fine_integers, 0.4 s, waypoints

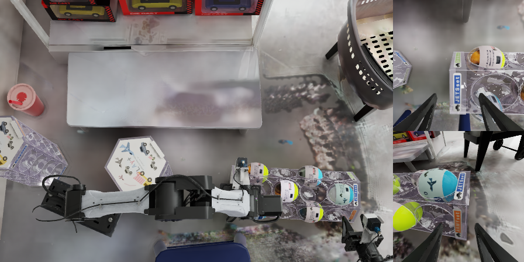R 283 -437 108, 74 46 -48, 47 -88 -11, 58. L 223 -68 154, 31 13 -94, 33 -94 -2, 74. Camera 49 -3 1544, 21 9 -97, 38 -92 0
28301,-43667,10763,-23896,-5158,-13606,5805,22315,-6822,15411,-29785,-5053,-5110,7436

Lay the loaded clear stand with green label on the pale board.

30264,-42961,9628,-24069,-5328,-13602,5804,23330,-6692,12994,-29887,-4884,-5171,7396
